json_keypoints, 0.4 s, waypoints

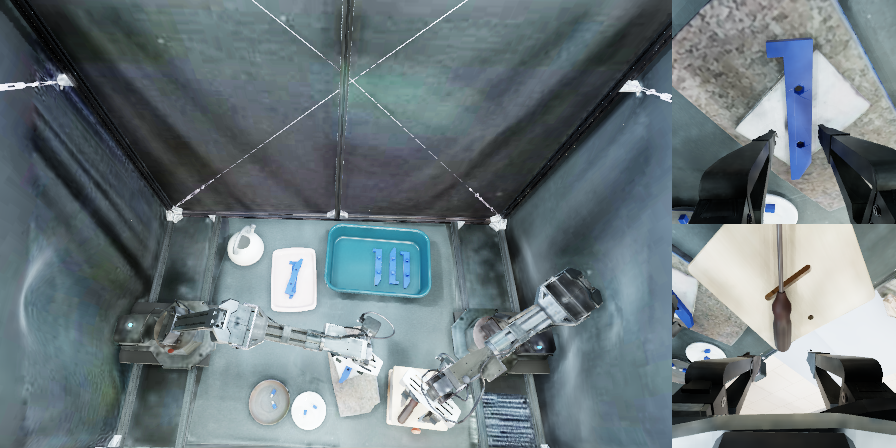R -204 -198 173, -28 24 -93, -66 -75 0, 46. L -75 -47 51, 0 3 -100, -44 -90 -3, 32. Camera -219 19 1258, 45 -1 -89, 2 -100 2
{"right": {"points": [-170.9, -226.3, 285.0, -182.2, -172.9, 173.1, -225.7, -222.6, 173.3]}, "left": {"points": [-75.0, -51.1, 171.0, -86.5, -70.6, 50.4, -64.0, -24.2, 51.8]}}

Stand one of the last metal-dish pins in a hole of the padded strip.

{"right": {"points": [-170.9, -226.3, 285.1, -182.2, -172.8, 173.2, -226.0, -222.8, 173.4]}, "left": {"points": [-88.6, 21.0, 193.5, -112.9, 3.5, 74.5, -91.1, 50.8, 74.4]}}
